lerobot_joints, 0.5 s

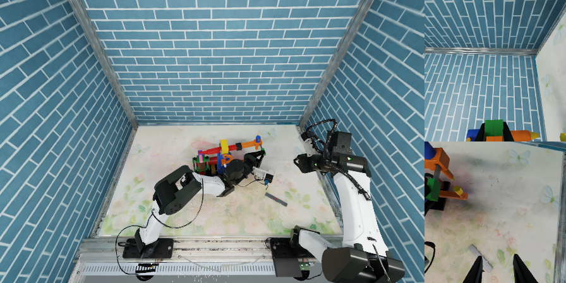R joints -15 62 68 -61 -18 -22, 275 -322 259, 60 14 -79, 23 -97 0, 30. L joints -57 123 70 57 -8 89, 341 -190 216, 64 -76 9, 3 -9 -100, 15. Camera -123 35 861, 64 0 -77, 0 -100 -1
{"right_j1.pos": -14.8, "right_j2.pos": 61.9, "right_j3.pos": 68.4, "right_j4.pos": -61.1, "right_j5.pos": -17.7, "right_j6.pos": -22.5, "right_grip.pos": 32, "left_j1.pos": -57.4, "left_j2.pos": 122.8, "left_j3.pos": 70.5, "left_j4.pos": 57.5, "left_j5.pos": -7.6, "left_j6.pos": 88.8, "left_grip.pos": 16}

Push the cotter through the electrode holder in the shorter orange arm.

{"right_j1.pos": -14.8, "right_j2.pos": 61.9, "right_j3.pos": 68.4, "right_j4.pos": -61.1, "right_j5.pos": -17.7, "right_j6.pos": -22.5, "right_grip.pos": 32, "left_j1.pos": -56.2, "left_j2.pos": 123.4, "left_j3.pos": 71.6, "left_j4.pos": 56.9, "left_j5.pos": -7.0, "left_j6.pos": 88.6, "left_grip.pos": 0}
